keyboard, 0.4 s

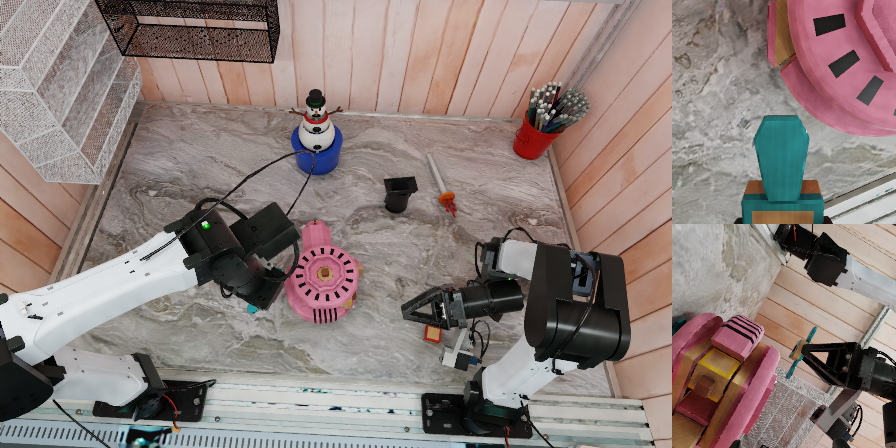R 146 723 237, -98 18 -11, -11 -87 -48, 39. L -116 698 267, 12 98 13, 88 -4 -48, 30. Camera 853, 2 86 50, 100 -2 0

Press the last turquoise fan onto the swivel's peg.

R> x1 L> d60 r24 w8 q21 x11
